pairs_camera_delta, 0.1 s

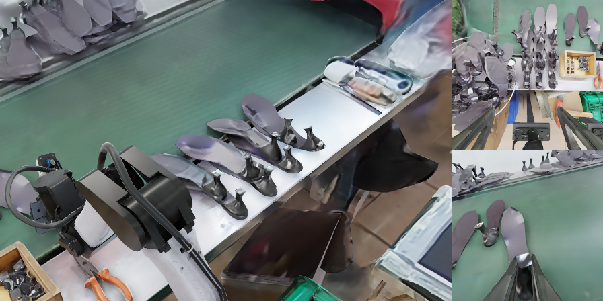R -366 102 1071, -55 -18 82, 83 -26 50, 18. L -515 273 483, -34 38 86, 71 -49 50, 92. Camera 878, 1 -72 -69

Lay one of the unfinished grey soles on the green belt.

R: position x=-3 y=-3 z=+1 rotation rx=+0.3 ry=+0.8 rz=+0.3 grip=-18 | L: position x=+0 y=+0 z=+0
